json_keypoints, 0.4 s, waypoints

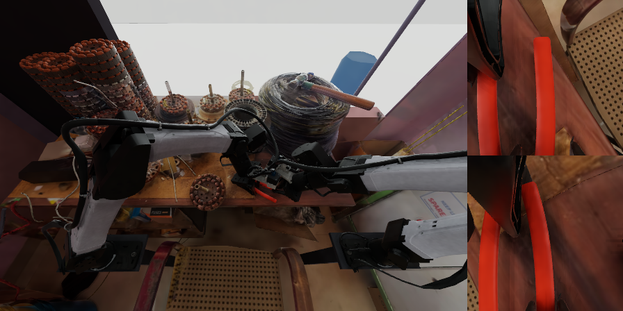R 196 -128 28, 18 53 -83, 84 -52 -15, 13. L 195 -52 29, -34 -40 -85, -84 54 8, 30. Camera -39 27 554, 59 -1 -81, -1 -100 0
{"right": {"points": [174.0, -191.9, 127.0, 182.3, -119.6, 30.3, 209.9, -136.5, 25.5]}, "left": {"points": [235.7, -3.7, 130.7, 173.4, -38.7, 31.1, 215.7, -65.7, 26.8]}}

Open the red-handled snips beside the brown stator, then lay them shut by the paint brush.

{"right": {"points": [181.3, -188.9, 131.8, 191.2, -115.5, 36.9, 207.5, -126.2, 32.4]}, "left": {"points": [244.4, 27.5, 212.6, 183.0, -10.0, 113.2, 225.6, -38.4, 110.8]}}
